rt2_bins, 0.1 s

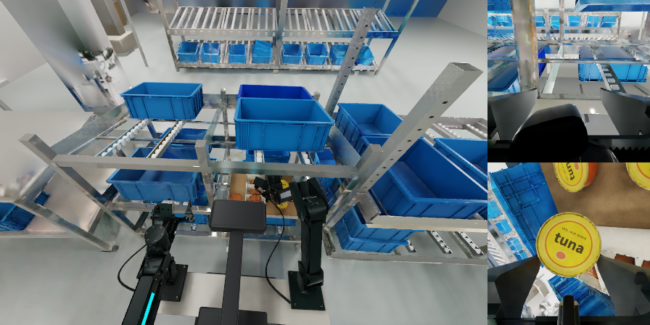R 478 -152 87, 75 5 -66, -64 33 -70, 68. L 245 255 259, 100 -3 -9, 3 100 -1, 84. Camera -113 -30 951, 65 3 -76, 5 -100 0

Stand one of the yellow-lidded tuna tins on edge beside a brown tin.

0 131 131 130 139 125 120 116 128 128 128 128 128 128 0
